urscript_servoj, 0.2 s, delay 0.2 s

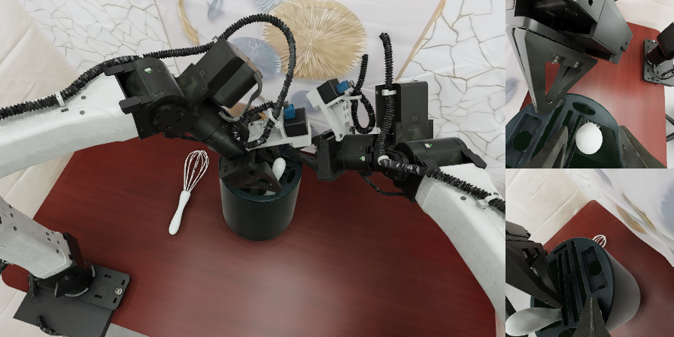R joints 23 83 65 -31 -47 -5, 286 -55 225, 12 85 -52, 76 -42 -50, 0. L joints -45 91 84 -48 27 23, 230 -30 237, 4 -68 -73, -98 -18 12, 53. Camera -28 -64 717, 46 13 -88, 27 -96 0
servoj([0.4061, 1.4569, 1.1362, -0.5470, -0.8168, -0.0872]) # right
rq_move(255) # right
servoj([-0.7851, 1.5872, 1.4689, -0.8397, 0.4737, 0.3974]) # left
rq_move(112) # left

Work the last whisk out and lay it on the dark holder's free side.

servoj([0.4017, 1.4716, 1.1035, -0.5815, -0.7458, -0.0821]) # right
servoj([-0.7882, 1.5901, 1.4832, -0.7865, 0.4674, 0.3960]) # left
rq_move(115) # left
